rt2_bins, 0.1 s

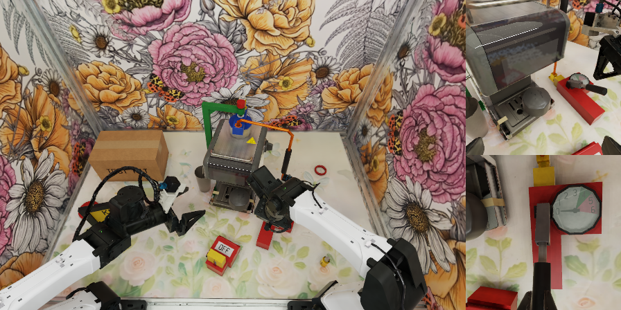R 242 -162 147, 30 -2 -95, -42 -90 -11, 11. L 242 71 233, 54 -78 -31, -82 -58 4, 95. Camera -124 -52 883, 64 1 -77, 1 -100 -1

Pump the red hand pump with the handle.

0 128 128 127 129 129 127 227 125 136 131 132 129 137 1
